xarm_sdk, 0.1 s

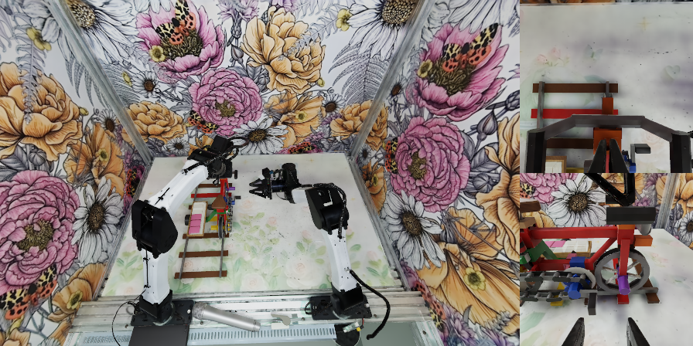R 455 -2 104, 0 99 -11, 100 0 -1, 35. L 482 123 187, 52 1 -86, -1 -100 -2, 4. Camera -98 -26 885, 63 -1 -77, -3 -100 0
right.set_servo_cartesian([455.4, -1.8, 104.0, -174.2, -83.9, 84.4])
right.set_gripper_position(316)
left.set_servo_cartesian([482.3, 122.7, 187.3, -178.5, -31.2, -1.6])
left.set_gripper_position(33)

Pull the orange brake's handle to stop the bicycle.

right.set_servo_cartesian([455.5, -1.8, 104.0, -174.8, -83.9, 85.0])
right.set_gripper_position(322)
left.set_servo_cartesian([478.7, 123.0, 176.1, -178.0, -29.5, -2.2])
left.set_gripper_position(0)
